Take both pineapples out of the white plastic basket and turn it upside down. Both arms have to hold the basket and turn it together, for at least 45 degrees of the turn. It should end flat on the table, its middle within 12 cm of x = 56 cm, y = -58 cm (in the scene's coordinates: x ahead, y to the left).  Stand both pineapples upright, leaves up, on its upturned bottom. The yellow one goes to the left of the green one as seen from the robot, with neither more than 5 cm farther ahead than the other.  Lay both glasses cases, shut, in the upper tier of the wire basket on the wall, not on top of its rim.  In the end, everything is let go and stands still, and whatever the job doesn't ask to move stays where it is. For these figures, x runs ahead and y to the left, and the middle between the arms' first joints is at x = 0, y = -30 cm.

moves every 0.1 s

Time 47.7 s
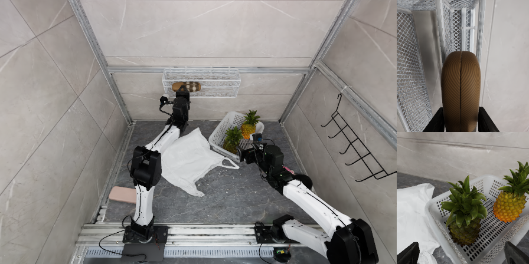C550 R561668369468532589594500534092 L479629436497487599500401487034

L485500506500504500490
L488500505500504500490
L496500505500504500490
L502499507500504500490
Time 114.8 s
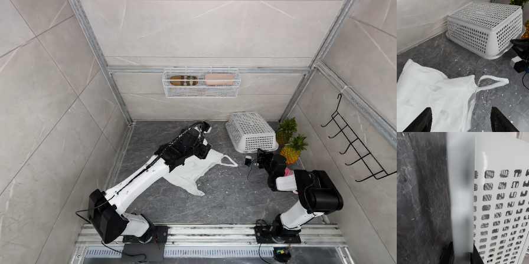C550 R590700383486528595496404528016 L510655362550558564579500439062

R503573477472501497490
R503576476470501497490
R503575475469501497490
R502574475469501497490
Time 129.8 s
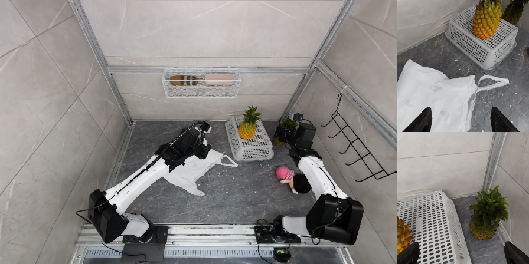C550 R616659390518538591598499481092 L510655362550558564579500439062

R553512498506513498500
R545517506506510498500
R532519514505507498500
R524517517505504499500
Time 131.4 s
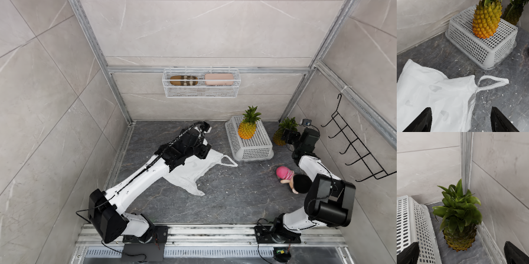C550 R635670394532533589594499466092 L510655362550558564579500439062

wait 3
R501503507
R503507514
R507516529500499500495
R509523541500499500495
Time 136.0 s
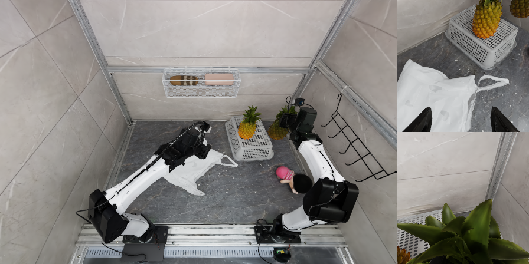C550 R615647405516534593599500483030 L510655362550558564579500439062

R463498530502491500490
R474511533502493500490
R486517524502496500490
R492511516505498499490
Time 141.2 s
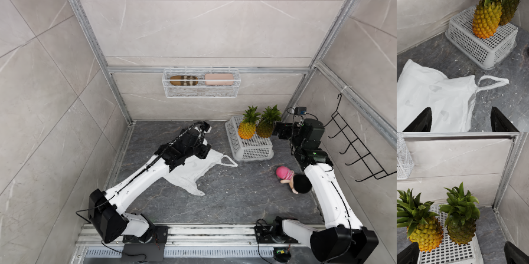C550 R602637380507530595600500492093 L510655362550558564579500439062

R501509500497501499500
R502508500497501499500
R502507500
R501505501
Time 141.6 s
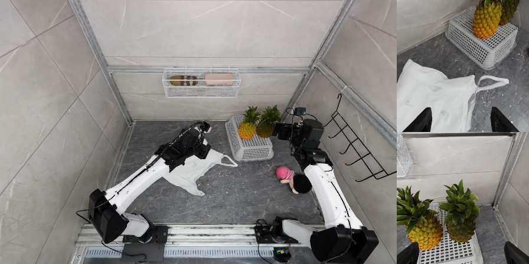C550 R602639380508531595600500491093 L510655362550558564579500439062

R501504501
R500503501
R500503501
R500502501
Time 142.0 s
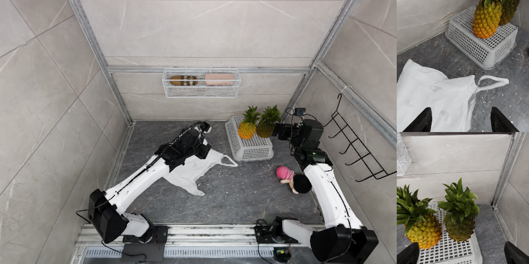C550 R603639380509532594600500491093 L510655362550558564579500439062

hold
hold
hold
hold
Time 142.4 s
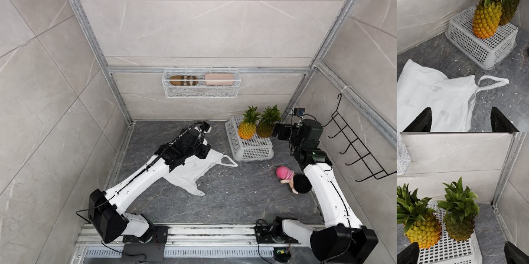C550 R603640380509532594600499491093 L510655362550558564579500439062

hold
hold
hold
hold
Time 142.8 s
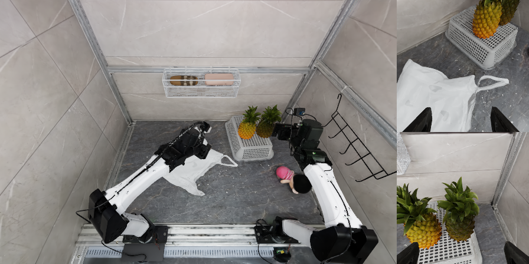C550 R603640380509532594600499491093 L510655362550558564579500439062

hold
hold
hold
hold
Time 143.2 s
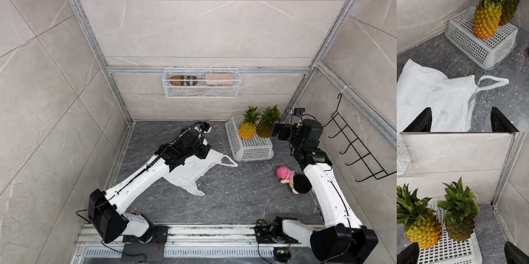C550 R603640380509532594600499491093 L510655362550558564579500439062

done
